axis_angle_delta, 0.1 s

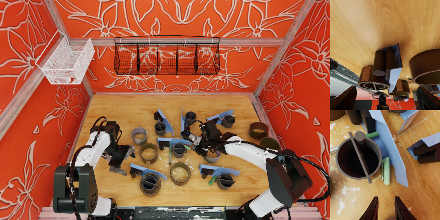R 313 -84 64, 34 39 -86, 88 -45 14, 25. L 203 236 93, -13 -39 -91, 95 -31 0, 88. Camera -126 68 894, 64 0 -77, 0 -100 0

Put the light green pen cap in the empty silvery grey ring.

right position: 1.3 1.2 -1.9; rotation: 0.44 -0.90 0.00 1.0; gripper: 2.4
left position: 0.0 0.0 0.0; rotation: -0.29 0.96 0.00 0.1; gripper: 8.9
